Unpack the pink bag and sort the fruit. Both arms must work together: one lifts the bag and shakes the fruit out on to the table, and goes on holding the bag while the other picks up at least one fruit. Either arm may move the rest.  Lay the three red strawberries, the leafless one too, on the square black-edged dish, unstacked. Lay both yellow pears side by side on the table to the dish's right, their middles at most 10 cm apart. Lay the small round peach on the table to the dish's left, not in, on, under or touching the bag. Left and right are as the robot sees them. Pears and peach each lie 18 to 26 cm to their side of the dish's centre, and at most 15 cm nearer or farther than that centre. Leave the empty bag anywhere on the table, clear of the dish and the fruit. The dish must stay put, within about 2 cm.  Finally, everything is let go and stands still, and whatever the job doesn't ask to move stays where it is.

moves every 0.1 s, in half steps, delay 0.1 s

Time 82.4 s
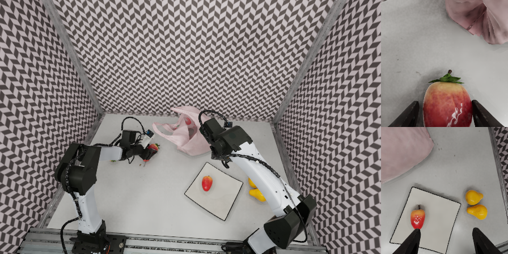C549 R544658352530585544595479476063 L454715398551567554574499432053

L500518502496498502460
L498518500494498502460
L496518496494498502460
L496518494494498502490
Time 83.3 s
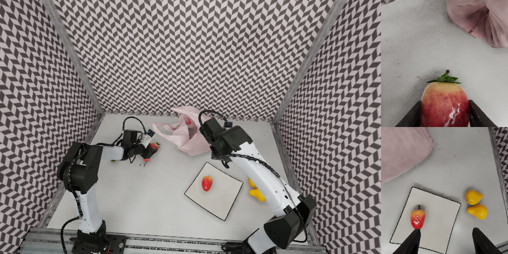C549 R544658352530585544595479476063 L454715400551566555574500433053

L493518490492500502490
L495516490492500502490
R528498500500512500506 L491488484492500502490
R556498503500522500506 L487460481492500502490
R598498504500536500513 L484414463492500502490
R624498501500544500510 L483370449
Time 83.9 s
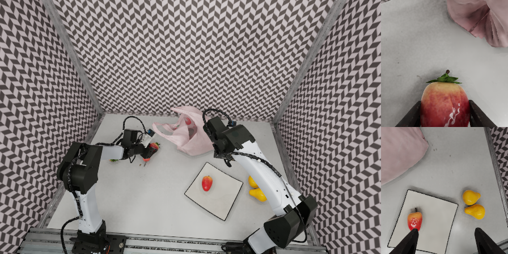C549 R551658353534585541592479467073 L454714398549570552574497433053

R632496498502548500513 L503358414500502500490
R626494499502546500508 L523364386506502500490
R604494498502540500511 L546414353502502500490
R590496501502534500507 L554462333494502500490
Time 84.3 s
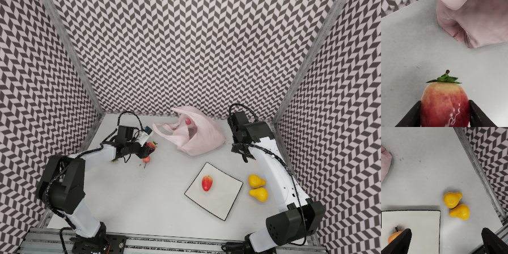C549 R571658354543585531581479446086 L455697386548570552574499433053

R552496503502520500500 L552486335492498500490
R522496507502510500500 L549484345494494500490
R501496510 L573474372500492498490
R495496510 L594472394504490496490
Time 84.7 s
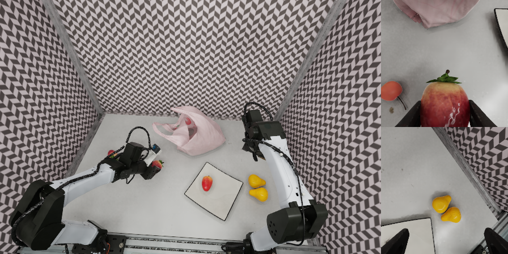C549 R581658352547584526574478436091 L466696357548575545570498429053

R495496510 L620478435504486494490
R495496510 L632484466506482492490
R496496508 L646476498509480489490
R496496506 L661456513515480483490
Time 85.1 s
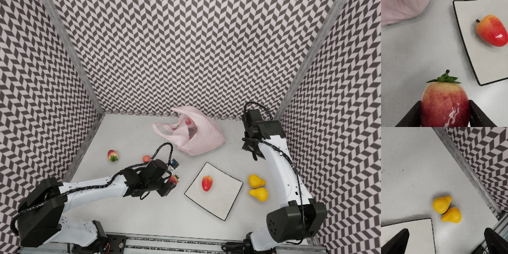C549 R581658353547584526574479436091 L490700341544579542568500427053

R496496502 L671442516517482477490
L673442514517484477490
L671448510515486479490
L667452504513488481490
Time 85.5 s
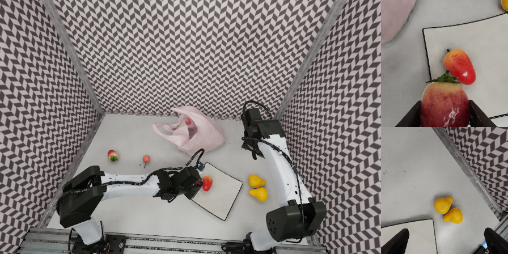C549 R581657354547584527574479436091 L519698340546575548571502429053

L652466503509490485490
L640478504507490488490
L601510512505490490490
L567536518506492492490
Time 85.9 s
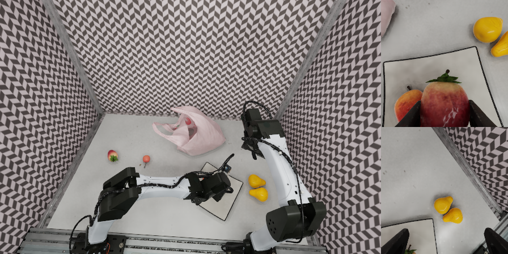C549 R581657354547584526574479436091 L544700339548571551572501431053

L531546522504494494490
L525534525505496490490
L525500523505496484490
L521488517505498484490
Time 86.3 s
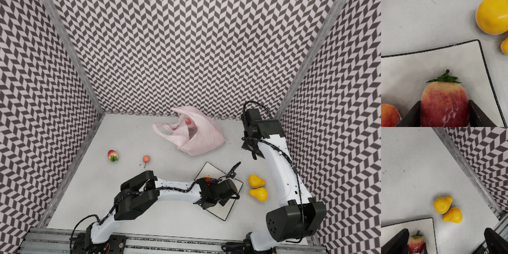C549 R581657354547584526574479436091 L547711340546572552573503432053

L513494513503498490490
L507494512502498492490
L505492510502498494490
L503492510502498494490
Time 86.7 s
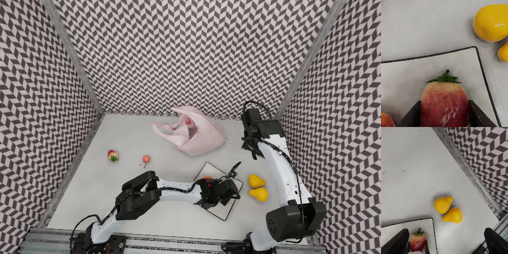C549 R581657354547584526574479436091 L549711340548570553573502432053

L501492510
L500492508
L500492508500500496515
L498494508500500496515
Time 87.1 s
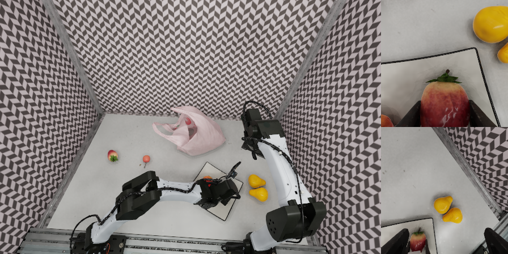C549 R581657354547584526574479436091 L549711340548570553573501432053

L498494508500500496513
L500492506
L504488504
L506486500
